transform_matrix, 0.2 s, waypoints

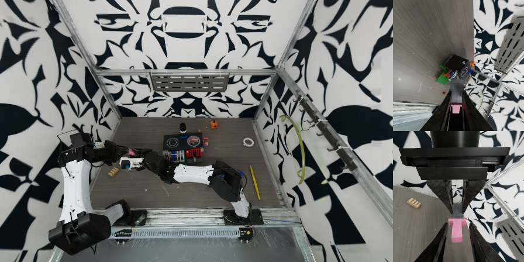R 245 257 266, 53 84 -10, 60 -29 75, 37. L 258 301 268, 60 -45 -66, 60 -29 75, 21. Camera -129 -46 891, 63 -2 -77, -1 -100 1
right matrix: -0.597 0.598 0.535 0.245 0.457 -0.295 0.839 0.257 0.660 0.745 -0.097 0.266; gripper: 0.037
left matrix: 0.527 0.599 0.603 0.258 0.845 -0.290 -0.451 0.301 -0.095 0.746 -0.659 0.268; gripper: 0.021

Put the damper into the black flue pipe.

right matrix: -0.598 0.599 0.533 0.242 0.455 -0.293 0.841 0.259 0.660 0.745 -0.098 0.266; gripper: 0.036
left matrix: 0.528 0.598 0.604 0.258 0.844 -0.290 -0.451 0.301 -0.095 0.747 -0.657 0.268; gripper: 0.000
